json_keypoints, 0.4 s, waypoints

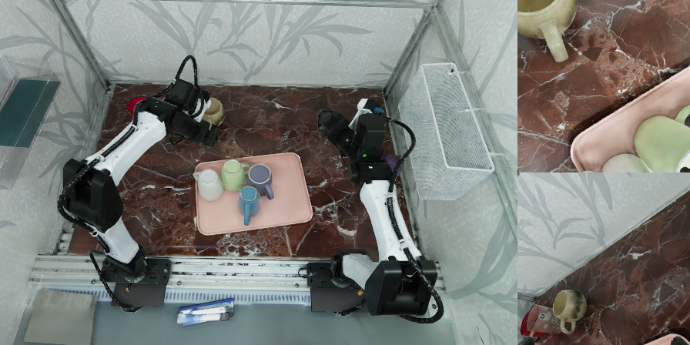R 373 -247 281, 87 30 -39, -8 -70 -71, 77. L 383 127 181, 37 -23 -90, -35 -93 9, 94. Camera -163 -46 989, 46 -1 -89, 2 -100 2
{"right": {"points": [268.0, -283.0, 327.5, 376.2, -213.1, 315.4, 369.0, -280.7, 246.6]}, "left": {"points": [338.9, 154.3, 289.4, 363.3, 74.0, 186.5, 402.6, 180.1, 175.8]}}

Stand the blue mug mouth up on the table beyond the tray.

{"right": {"points": [268.1, -283.2, 327.5, 376.1, -213.5, 315.1, 369.0, -280.3, 246.9]}, "left": {"points": [239.8, 32.8, 313.6, 229.3, -33.5, 198.4, 288.0, 66.4, 193.9]}}
